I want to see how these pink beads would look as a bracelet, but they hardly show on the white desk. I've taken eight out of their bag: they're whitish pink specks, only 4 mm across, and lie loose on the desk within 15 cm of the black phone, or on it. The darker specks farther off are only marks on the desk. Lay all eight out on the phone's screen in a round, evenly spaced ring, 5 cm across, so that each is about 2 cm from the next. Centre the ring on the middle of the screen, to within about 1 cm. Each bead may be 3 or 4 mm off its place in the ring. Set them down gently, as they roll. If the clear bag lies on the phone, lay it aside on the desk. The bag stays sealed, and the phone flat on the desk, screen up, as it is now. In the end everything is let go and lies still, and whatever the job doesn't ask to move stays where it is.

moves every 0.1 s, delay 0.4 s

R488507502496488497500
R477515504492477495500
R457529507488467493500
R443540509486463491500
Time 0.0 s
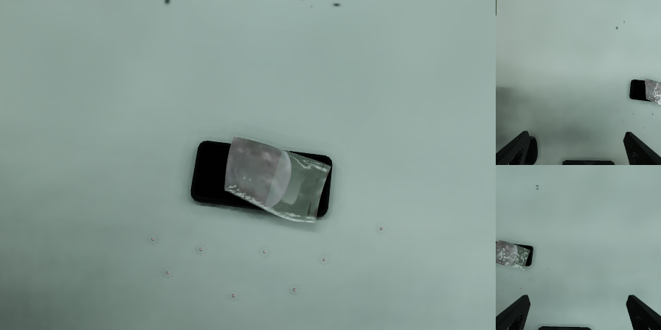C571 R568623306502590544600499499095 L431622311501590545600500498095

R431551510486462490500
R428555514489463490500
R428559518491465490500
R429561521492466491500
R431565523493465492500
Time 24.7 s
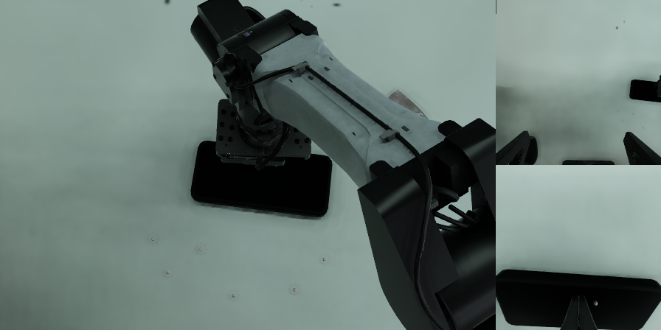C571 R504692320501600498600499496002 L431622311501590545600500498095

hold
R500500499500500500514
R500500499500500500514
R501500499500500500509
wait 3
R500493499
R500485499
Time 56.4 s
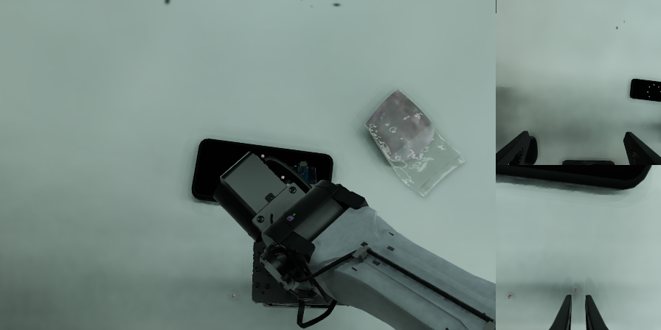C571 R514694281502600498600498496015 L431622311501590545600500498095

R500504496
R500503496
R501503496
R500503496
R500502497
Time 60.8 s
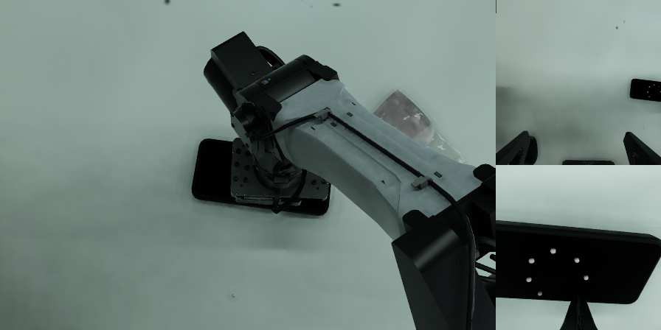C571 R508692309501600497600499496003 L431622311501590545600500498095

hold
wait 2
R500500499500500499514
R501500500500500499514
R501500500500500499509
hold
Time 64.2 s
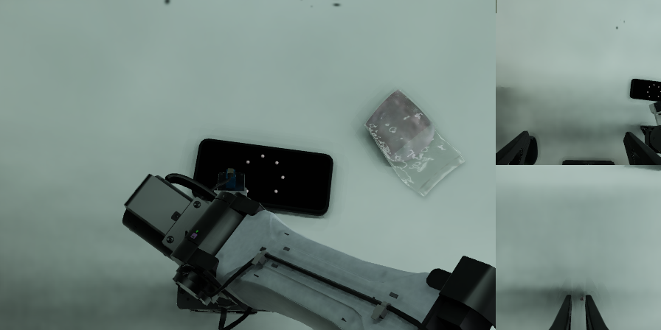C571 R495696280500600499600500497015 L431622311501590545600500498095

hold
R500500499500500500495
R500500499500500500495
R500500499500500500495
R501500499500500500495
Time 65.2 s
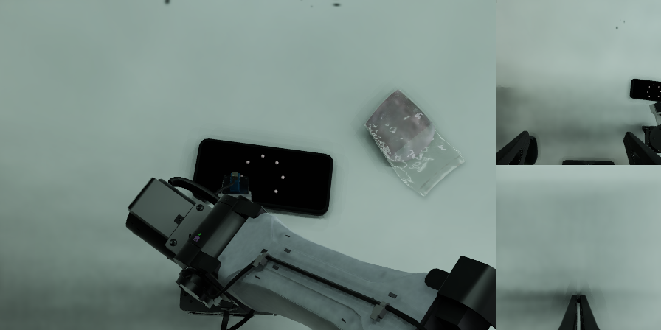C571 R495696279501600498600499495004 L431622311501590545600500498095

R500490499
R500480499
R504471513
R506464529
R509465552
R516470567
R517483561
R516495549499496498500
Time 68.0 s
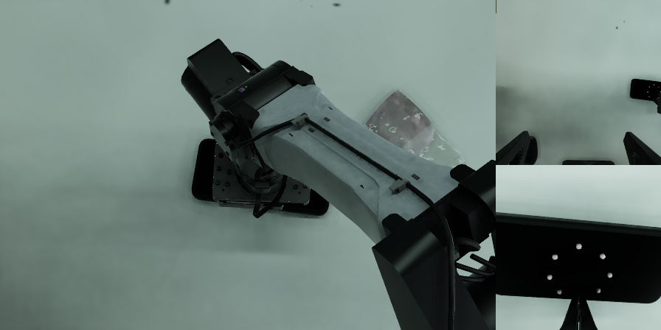C571 R503692308501600498600499496003 L431622311501590545600500498095

R500500500500500500513
R500500500500500500509
hold
hold
hold
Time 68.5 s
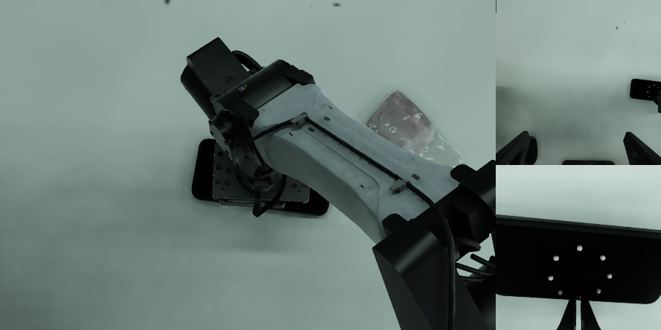C571 R503692308501600498600499496010 L431622311501590545600500498095

R500493500
R500485500
R504474499
R508467497
R530460493
R548454491
R572457487
R586468482
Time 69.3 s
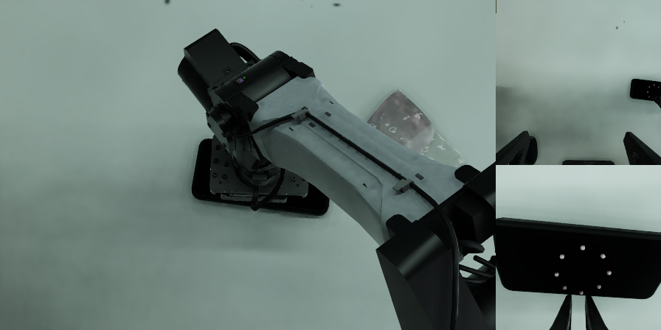C571 R503689309501600498600499496015 L431622311501590545600500498095

R583482477496496499500
R572489478496494499500
R550492482497492499500
R534493484498492500500
R516495486499493500500
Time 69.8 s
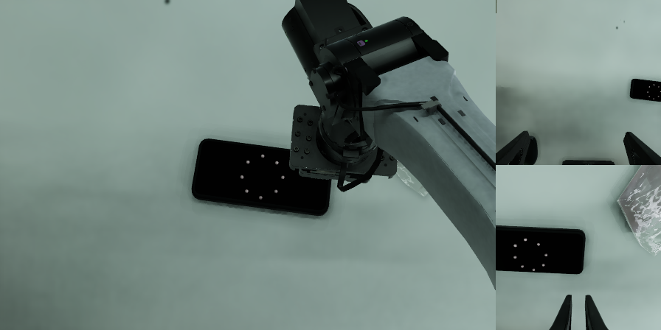C571 R526674310499600501599501490015 L431622311501590545600500498095

R506497487499494501500
R500498488499496501500
R499498490
R498498490
R498498490
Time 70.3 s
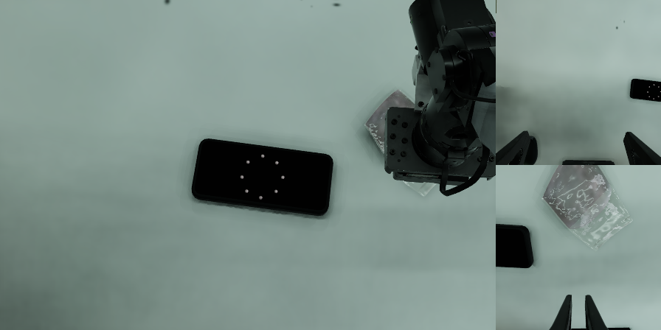C571 R545672308501600499600499493015 L431622311501590545600500498095

R498498492
R498498495
R498500497
R499501498
hold
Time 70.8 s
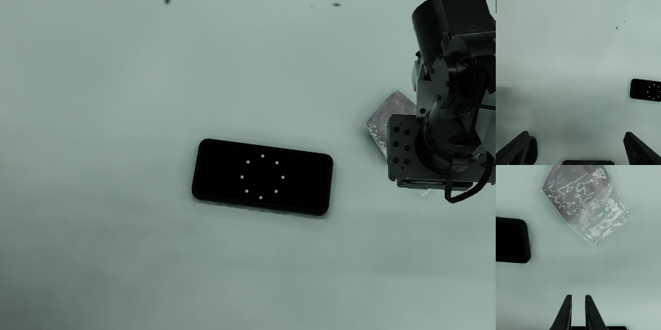C571 R546672306501600499600499496015 L431622311501590545600500498095

hold
hold
hold
hold
hold
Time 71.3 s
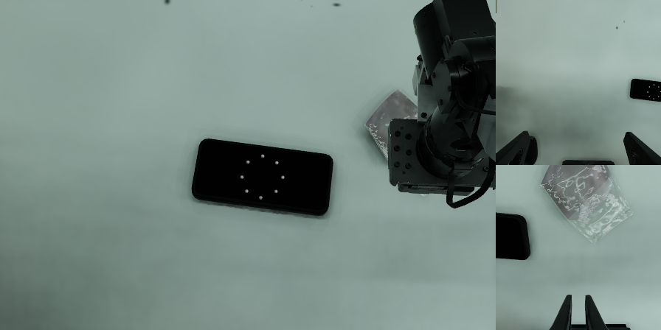C571 R546671305500600498600499496015 L431622311501590545600500498095

hold
hold
hold
hold
hold
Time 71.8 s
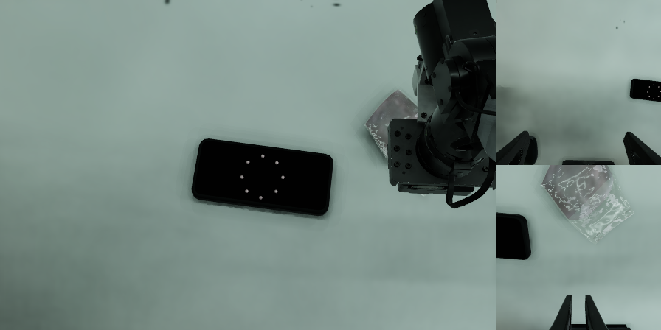C571 R545671305500600498600500496015 L431622311501590545600500498095

hold
hold
hold
hold
hold
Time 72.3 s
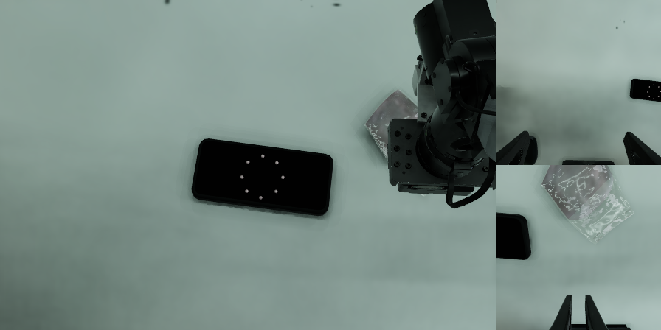C571 R545671305500600498600500496015 L431622311501590545600500498095

done
